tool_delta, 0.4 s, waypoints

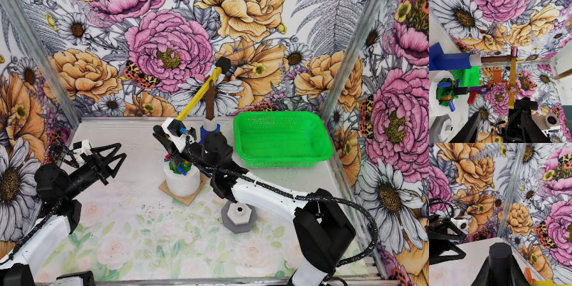R -150 529 487, -85 -13 51, 53 -21 82, 19. L -275 596 473, 69 -7 72, -3 -100 -7, 46. Camera 876, 0 76 65, 100 0 0

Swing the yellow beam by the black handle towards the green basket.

R510502501496497508481 L500500500500500500501
